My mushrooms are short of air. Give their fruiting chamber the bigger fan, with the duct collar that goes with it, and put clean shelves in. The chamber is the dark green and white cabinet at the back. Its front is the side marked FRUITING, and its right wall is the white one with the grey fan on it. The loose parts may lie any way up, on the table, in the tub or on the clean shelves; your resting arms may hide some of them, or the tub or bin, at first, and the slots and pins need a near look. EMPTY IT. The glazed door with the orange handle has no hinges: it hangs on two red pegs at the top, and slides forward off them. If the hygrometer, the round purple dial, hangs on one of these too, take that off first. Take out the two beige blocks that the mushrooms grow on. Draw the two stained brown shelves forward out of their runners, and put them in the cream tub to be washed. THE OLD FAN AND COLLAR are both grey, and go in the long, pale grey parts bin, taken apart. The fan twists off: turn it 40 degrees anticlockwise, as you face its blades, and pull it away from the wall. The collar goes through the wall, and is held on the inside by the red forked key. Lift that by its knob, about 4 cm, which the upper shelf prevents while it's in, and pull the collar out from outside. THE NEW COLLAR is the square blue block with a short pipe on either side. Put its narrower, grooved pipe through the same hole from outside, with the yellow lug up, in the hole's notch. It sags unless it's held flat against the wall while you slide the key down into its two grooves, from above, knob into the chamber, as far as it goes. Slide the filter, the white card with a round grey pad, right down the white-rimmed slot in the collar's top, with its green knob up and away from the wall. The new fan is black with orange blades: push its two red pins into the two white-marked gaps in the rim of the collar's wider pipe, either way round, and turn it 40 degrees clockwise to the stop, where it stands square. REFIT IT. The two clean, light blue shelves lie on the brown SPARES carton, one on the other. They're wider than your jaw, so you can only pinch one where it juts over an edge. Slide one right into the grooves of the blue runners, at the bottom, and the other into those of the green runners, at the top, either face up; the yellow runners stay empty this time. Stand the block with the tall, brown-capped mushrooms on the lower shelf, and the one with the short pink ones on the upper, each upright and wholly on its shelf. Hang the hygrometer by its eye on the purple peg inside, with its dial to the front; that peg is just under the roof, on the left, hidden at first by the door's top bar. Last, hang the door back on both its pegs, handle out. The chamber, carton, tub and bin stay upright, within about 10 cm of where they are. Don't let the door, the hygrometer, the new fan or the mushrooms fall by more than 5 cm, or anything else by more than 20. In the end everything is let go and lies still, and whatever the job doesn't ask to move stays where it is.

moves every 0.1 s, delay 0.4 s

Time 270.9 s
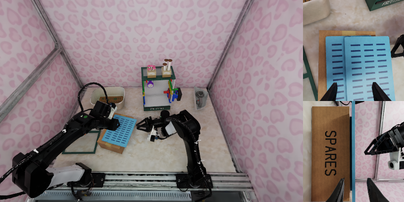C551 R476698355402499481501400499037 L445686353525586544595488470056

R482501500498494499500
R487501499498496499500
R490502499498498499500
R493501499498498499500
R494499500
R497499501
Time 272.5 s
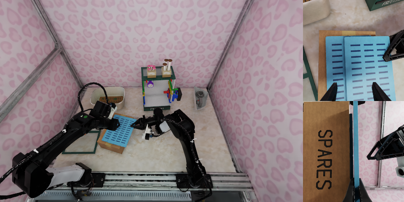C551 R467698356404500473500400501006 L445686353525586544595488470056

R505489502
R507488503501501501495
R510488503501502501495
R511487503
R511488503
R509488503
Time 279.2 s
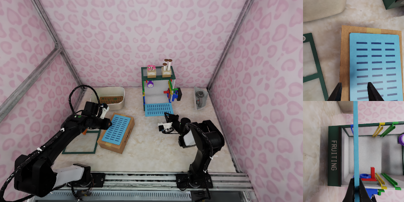C551 R524697382444510582499401511006 L432694356525587543596485475041

R501501498 L502508506
R501501498 L502506505
L502505503
L506505500
L510505498
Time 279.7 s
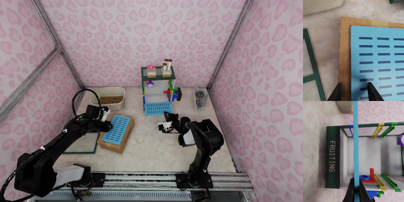C551 R524696382443509582499401510006 L432699356525586544596485475041

L514505497
L516505496
L517505495
L518505495
L519504495
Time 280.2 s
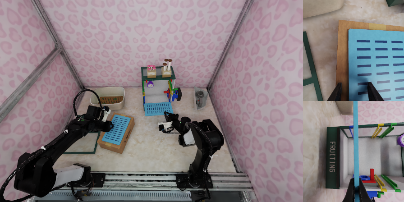C551 R524696382442509581499401511006 L434699357526585546595485474041

L520504495
L520504496
L520504497
L514503499
L508503501
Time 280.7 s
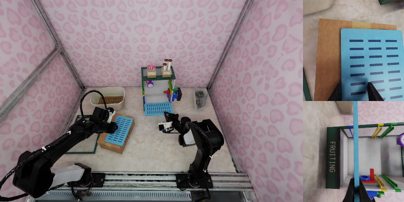C551 R524696382442509581499401511006 L441699354526585545595485473041

L504503501
L504503501
L501501502498500500515
L497498503498500501515
L496490502498500501508
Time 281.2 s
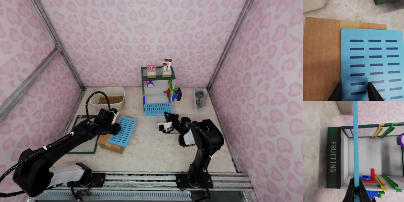C551 R524696382442510581499401511006 L446699353525585546596486474041

L496483501
L496477501
L497478501
L496482499
L496488498
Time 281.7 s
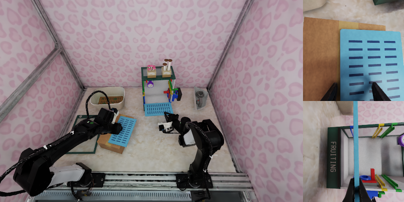C551 R524696382442510581499401511006 L446698353526585545596484475055

L497489498
L497489499
L498486500
L498484501
L498484501
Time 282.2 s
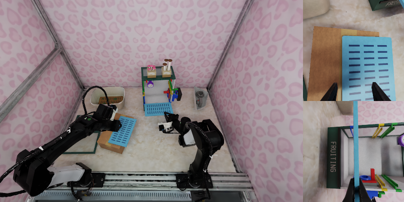C551 R524696382442510581499401511006 L446692354525586545596485475055

L498487501
L498490500
L497493500
L497495500
L498494501
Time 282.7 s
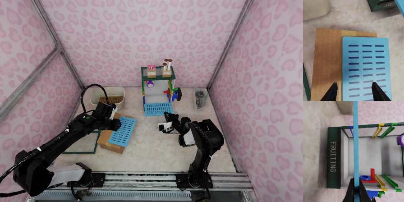C551 R524696382442510581499401511006 L446689354525586544596485475055

L499494501
L499494502
L499495501
L499497500
L500499500
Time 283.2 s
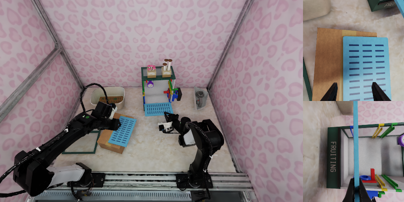C551 R524696382442510581499401511006 L446688353525586544596485475055

hold
hold
hold
R499500503
R499501506
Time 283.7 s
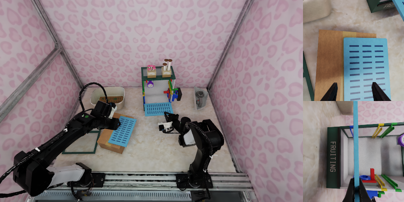C551 R524696382442509581499401511006 L445687354525586544596485475055

R499501508
R499501510
R498501513
R498502513
R498508510
R498514508
R498515506
R498512506
R498507506
R498507506
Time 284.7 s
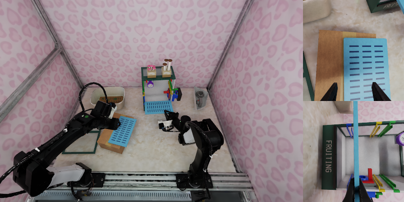C551 R524695384443508582500400510006 L445687354525586544596485475055

R498506508
R498506510501499500494
R498506512502500500495
R498506513
R498505510
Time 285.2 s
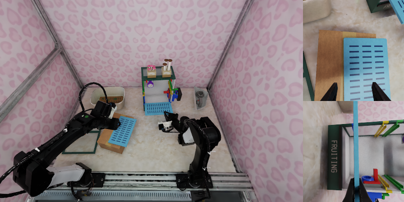C551 R524699385443509582499401511006 L445687354525586544596485475055

R498505511502499500495
R498505512
R498505511
R498505511502499500494
R498505511
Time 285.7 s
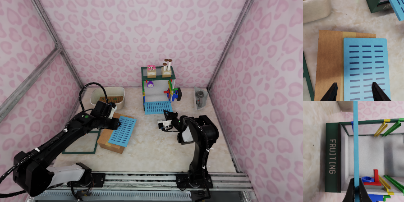C551 R523699388443508582500400509006 L445687354525586544596485475055

R497504511502499500495
R497504511502499500495
R497504511503499500495
R498504510
R498503510
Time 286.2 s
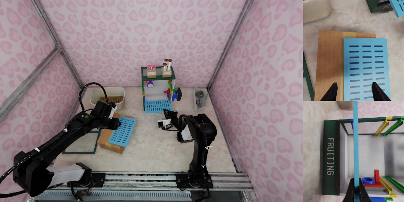C551 R523700391443506582500400507006 L445687354525586544596485475055

R498503511502499500494
R497503511
R497504511502499500494
R497504511503499500494
R498504510
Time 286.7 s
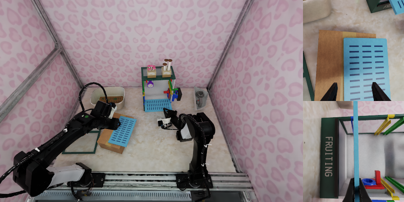C551 R523700393443504582500400505006 L445687354525586544596485475055

R498503511503499500495
R497502511
R497502510
R497503511503499500494
R498503512503499501495
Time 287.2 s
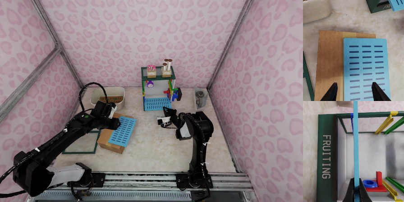C551 R523700396443503582500400504006 L445687354525586545596485475055

R498503511503499501495
R498502510
R497501511
R497501510
R497502511
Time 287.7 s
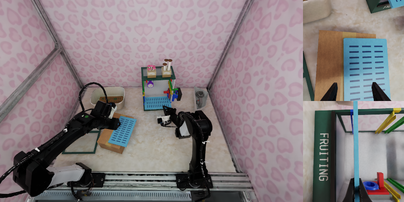C551 R523701399443502582500400502006 L445687354525586545596485475055

R497501512
R498501512
R498501512
R498501512502499500494
R497501512
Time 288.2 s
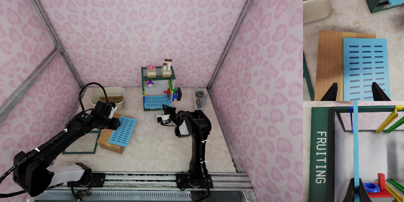C551 R522701402443500582500400501006 L445687354525586545596485475055

R497501512
R497501513
R497501512
R498501512
R498501512
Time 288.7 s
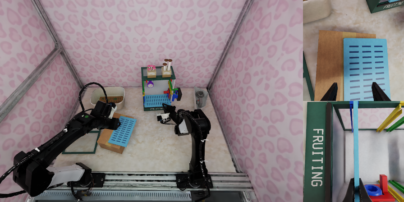C551 R522701405443500582500400501006 L445687354525586545596485475055

R498500512
R497500513502499501495
R497500513
R497500512
R498500511
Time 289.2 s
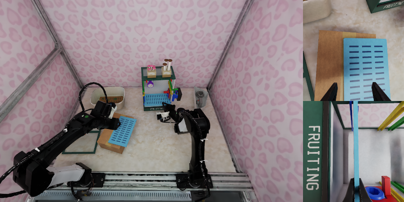C551 R522701408443500582500400500006 L445687354525586545596485475055

R498500510
R498500511
R498500511
R498500511
R498500511
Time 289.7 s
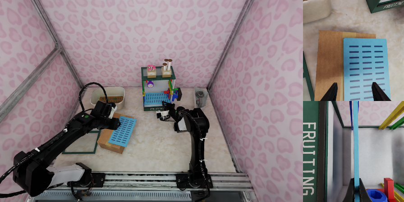C551 R522701410443500582500400500006 L445687354525586545596485475055

R498500510
R498500508
R498500506
R498500506
R498500506
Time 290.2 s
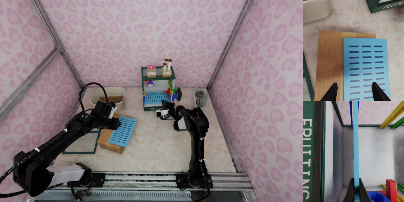C551 R522701412443500582500400500006 L445687354525586545596485475055

R498500506
R499500504
hold
hold
hold
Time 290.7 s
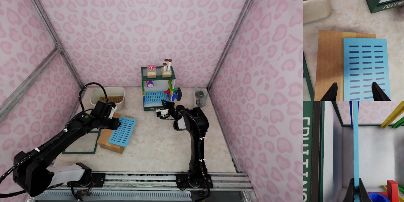C551 R521701414443500582500400500006 L445687354525586545596485475055

hold
hold
hold
R500499502
R499500503
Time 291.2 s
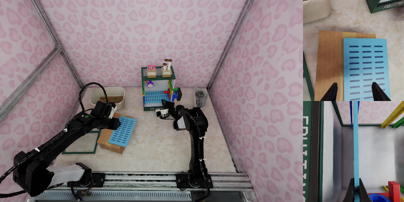C551 R521701414442499582501400499006 L445687354525586545596485475055

R499500503
R499500503
R500500503500500500531
R499500503500500500531
R499501501500500500520
R500511496497500499500
R500513495496500498500
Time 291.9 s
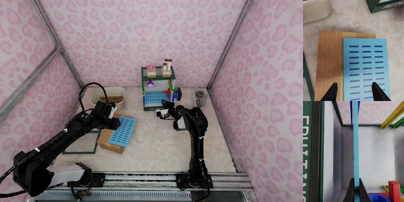C551 R521701414442498582501400498010 L445687354525586545596485475055

R500513495496500498500
R502512491496500498500
R503509487497500499500
R504505485
R504497485
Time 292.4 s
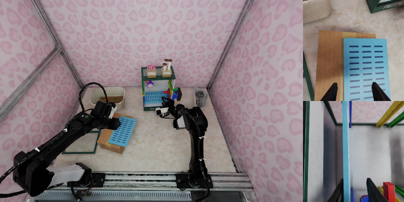C551 R521698416442495582502400495035 L445687354525586545596485475055

R505492485503500499500
R506490484
R505485474503498500500
R505481465503495500500
R502481471504495500500
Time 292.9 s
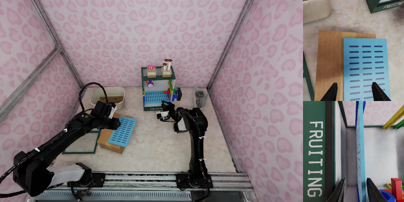C551 R522704410442500582501400501035 L445687354525586545596485475056

R491474478506488500500
R481473481507481500500
R472477476506474500500
R468480472505471500500
R465483469504469500500
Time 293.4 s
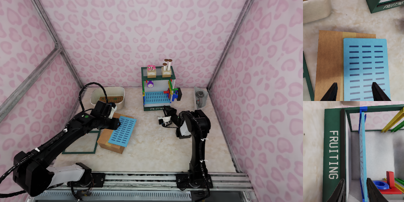C551 R524706400440503580501400504035 L445687354525586545596485475056

R464483468504468500500
R463486464503469500500
R461490461501470499500
R468494466500476499500
R471495466500478499500
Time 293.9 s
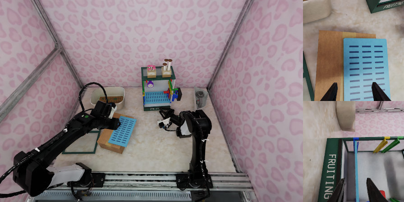C551 R515702392420500560501400501035 L445687354525586545596485475056

R472495465501479500500
R471496464501479500500
R469496460501478500500
R470498459500477499500
R475499464499480499500
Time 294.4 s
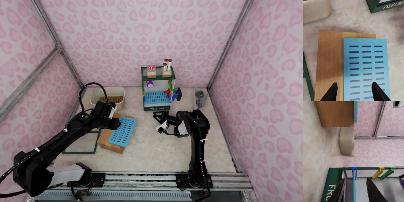C551 R503701380406499533501400500035 L445687354525586545596485475056

R476498464499480499500
R478498467499480499500
R479497469499481499500
R485497479499486499500
R486499487498489499500
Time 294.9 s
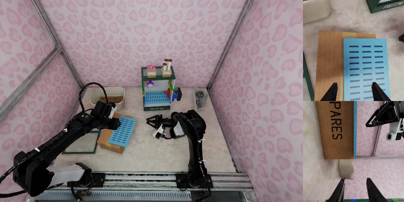C551 R491700366400499508501400499035 L445686354525586545596485475056

R485499493497490498500
R483500495497491498500
R484503495496492498500
R486506495495493498500
R488507496495494497500
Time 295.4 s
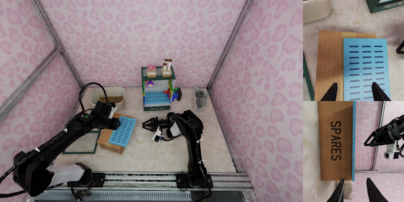C551 R485699358400498490502400496035 L445686354525586545596485475056

R488506496495494497500
R488504496496494498500
R489504497496495498500
R492505497496496498500
R495505497495497498500
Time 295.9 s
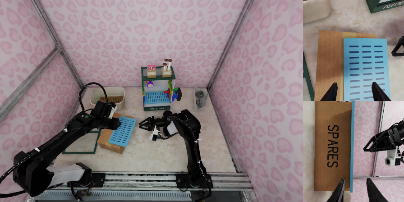C551 R480698357401498483502400496035 L445686354525586545596485475056

R497504498495498498500
R497504498495498498500
R497503498496498498500
R497503498497498498500
R497503498497498498500
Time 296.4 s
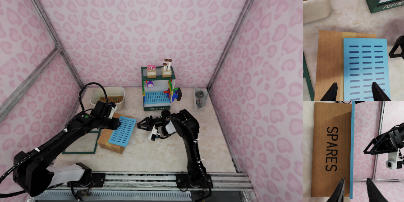C551 R477699357402498480502400496035 L445686354525586545596485475056

R498502499498499498500
hold
hold
R500497500
R500496500
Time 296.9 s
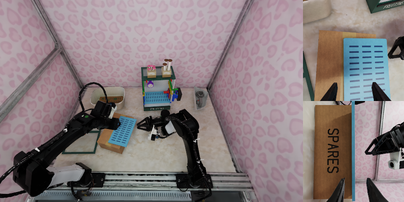C551 R477699356402499478501400500035 L445686354525586545596485475056

R500495500
R500495500
R500495500
R500495500
R500496500
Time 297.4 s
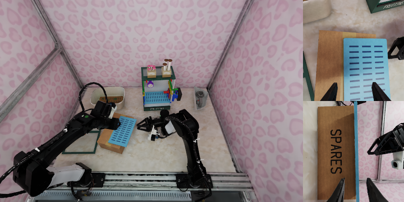C551 R477701356402500478499400501035 L445686354525586545596485475056

R500498500
hold
hold
hold
R492500500500498501500
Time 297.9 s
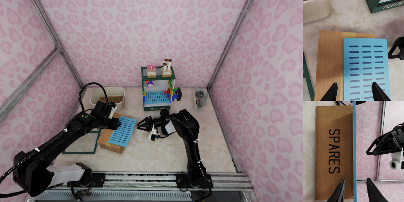C551 R477700356402500478500400500035 L445686354525586545596485475056

R483499499500496501500
R476500500500494500500
R476506499498494499500
R484514500495496497500
R489519501494498497500
R491519501494499497500
R494517502494500497500
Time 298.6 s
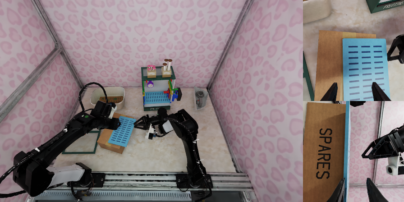C551 R471695356404499473503400495035 L445686354525586545596485475056

R496515501495501497500
R498514502495501497500
R499514502495501497500
R499513502496501498464
R499513502496501498464
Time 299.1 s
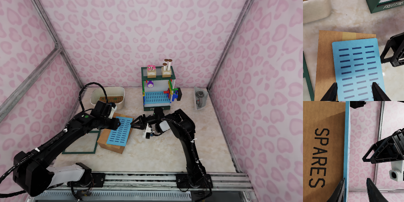C551 R467696356405499470503400495035 L445686354525586545596485475056

R499512502496501498487
R499508502497501499500
R499503502
hold
R502494502
